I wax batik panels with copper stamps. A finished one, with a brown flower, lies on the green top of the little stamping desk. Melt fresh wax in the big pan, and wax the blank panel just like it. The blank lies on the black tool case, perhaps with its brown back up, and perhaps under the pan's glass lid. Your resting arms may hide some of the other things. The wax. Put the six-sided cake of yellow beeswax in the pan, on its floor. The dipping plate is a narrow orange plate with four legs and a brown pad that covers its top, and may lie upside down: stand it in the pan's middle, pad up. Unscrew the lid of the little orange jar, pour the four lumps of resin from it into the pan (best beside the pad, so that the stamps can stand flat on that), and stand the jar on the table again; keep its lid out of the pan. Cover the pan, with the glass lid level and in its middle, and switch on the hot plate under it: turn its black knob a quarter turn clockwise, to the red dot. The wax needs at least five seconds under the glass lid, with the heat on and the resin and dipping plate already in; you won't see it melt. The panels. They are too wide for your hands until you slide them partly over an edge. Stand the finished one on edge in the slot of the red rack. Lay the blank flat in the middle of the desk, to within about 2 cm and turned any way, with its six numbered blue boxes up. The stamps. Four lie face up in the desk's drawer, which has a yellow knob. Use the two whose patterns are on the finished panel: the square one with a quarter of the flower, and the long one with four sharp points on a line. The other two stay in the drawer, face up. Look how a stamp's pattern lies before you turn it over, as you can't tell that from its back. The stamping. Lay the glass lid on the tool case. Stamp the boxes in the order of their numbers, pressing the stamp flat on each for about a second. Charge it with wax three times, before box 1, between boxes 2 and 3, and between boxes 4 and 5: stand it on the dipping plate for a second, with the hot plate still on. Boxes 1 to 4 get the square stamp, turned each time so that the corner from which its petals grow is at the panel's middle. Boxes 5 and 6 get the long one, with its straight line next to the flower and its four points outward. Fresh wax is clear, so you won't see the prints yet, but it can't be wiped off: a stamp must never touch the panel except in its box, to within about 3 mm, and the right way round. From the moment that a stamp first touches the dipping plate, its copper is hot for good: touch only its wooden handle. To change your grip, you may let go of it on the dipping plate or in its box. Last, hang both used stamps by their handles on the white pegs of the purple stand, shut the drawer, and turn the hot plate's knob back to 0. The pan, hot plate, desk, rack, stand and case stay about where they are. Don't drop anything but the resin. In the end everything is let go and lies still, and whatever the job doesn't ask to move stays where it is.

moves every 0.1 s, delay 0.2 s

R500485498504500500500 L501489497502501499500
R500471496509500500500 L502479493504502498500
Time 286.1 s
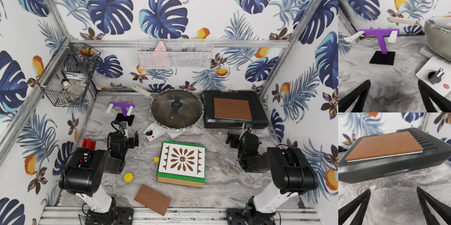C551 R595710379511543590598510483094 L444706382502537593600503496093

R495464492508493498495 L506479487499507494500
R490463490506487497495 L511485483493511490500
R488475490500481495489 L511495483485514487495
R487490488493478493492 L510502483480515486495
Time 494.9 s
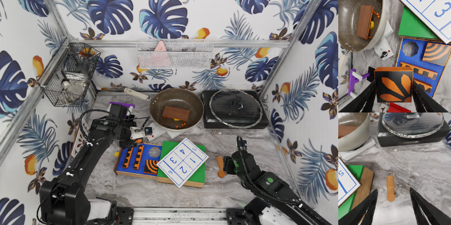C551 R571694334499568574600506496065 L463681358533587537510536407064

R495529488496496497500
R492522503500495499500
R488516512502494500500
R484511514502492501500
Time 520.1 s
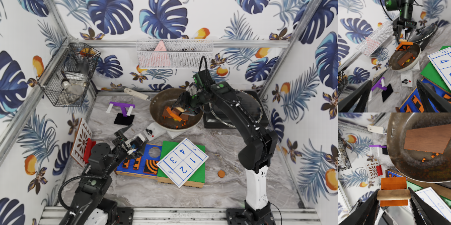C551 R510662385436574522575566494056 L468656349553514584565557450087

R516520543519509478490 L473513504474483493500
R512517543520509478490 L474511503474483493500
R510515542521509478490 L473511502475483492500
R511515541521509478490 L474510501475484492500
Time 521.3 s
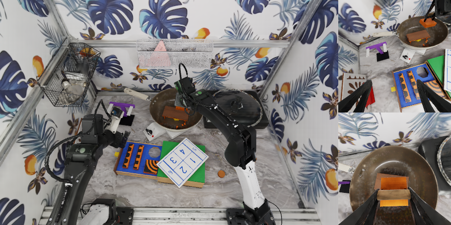C551 R518678410496574567599514491056 L446661357520564574593513464087

R504523507501502493490 L488504492486490495500
R503524506500502494490 L487502495487490496500
R502527505499501494490 L488502495488491496500
R502525504499501495490 L491502493490493497500
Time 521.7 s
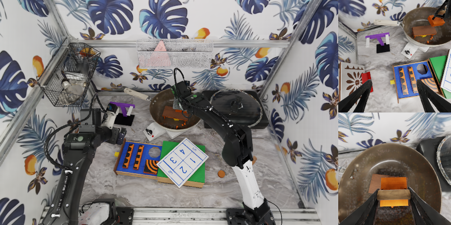C551 R518682411501573568599508489056 L442663358515573566596505472087

R502522503499501495490 L493500495493495498500
R502519503500501496490 L494498497496496499500
R502518504500501496490 L494496501498496499500
R502518504500501496490 L493494503498496499500
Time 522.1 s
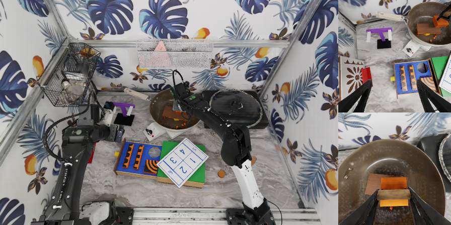C551 R518686411503575567599506489056 L440663358514578561597501477087

R502518504500501496490 L493494503499496499500
R501517504500501496490 L494495501499497499500
R502515504500501496490 L496497498499497499500
R502514503500501496490 L497497498
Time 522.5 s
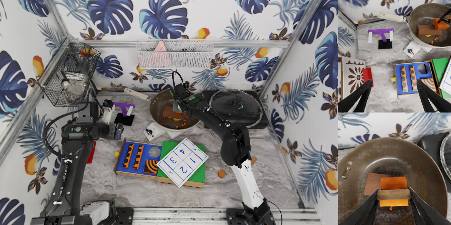C551 R518687411503575566599505489056 L438662359513578561598501479087

R502511503501501496490 L498497498
R502510503501501497490 L498497498
R502510503501501497490 L498498498
R502510503501501497490 L498499498
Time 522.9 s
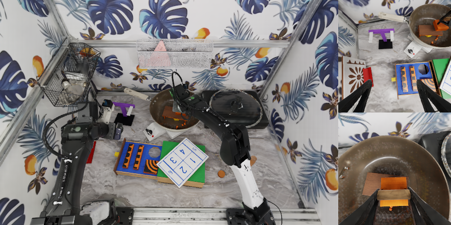C551 R518688411504575566599505489056 L438662359512578562598501480087

R501510502 L498501498
R501507501
hold
hold
